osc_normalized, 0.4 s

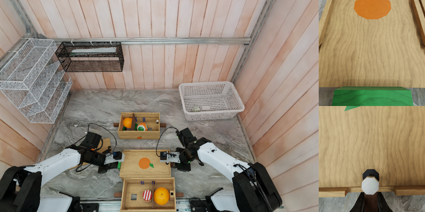R 184 -145 51, 1 42 -91, 100 -2 0, 16. L 189 128 50, -1 -71 -71, -100 1 0, 16. Camera -119 -62 882, 63 -1 -77, -2 -100 0

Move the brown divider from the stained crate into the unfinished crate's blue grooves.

[0.063, 0.012, 0.140, -0.003, 0.017, 0.016, 1.00, 0.063, 0.004, 0.133, -0.001, 0.012, -0.011, 1.00]
